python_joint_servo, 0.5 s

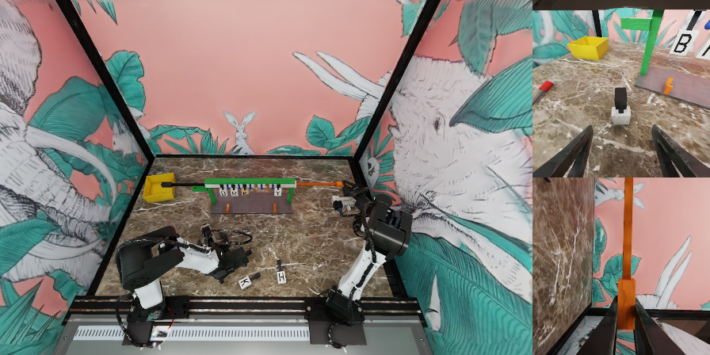R joints -30 115 45 70 -58 -90, 449 -400 158, 88 47 -1, 1 0 100, 18. L joints -66 104 36 -20 -69 -88, 249 165 51, 83 42 -36, 45 -89 1, 78. Camera -118 -55 897, 63 -1 -78, 0 -100 1
right.servo_j([-0.517, 1.999, 0.790, 1.214, -1.019, -1.564])
right.gripper.move(0.018)
left.servo_j([-1.153, 1.814, 0.633, -0.344, -1.203, -1.535])
left.gripper.move(0.078)

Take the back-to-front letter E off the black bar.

right.gripper.move(0.014)
left.servo_j([-1.183, 1.622, 0.795, -0.978, -0.964, -1.445])
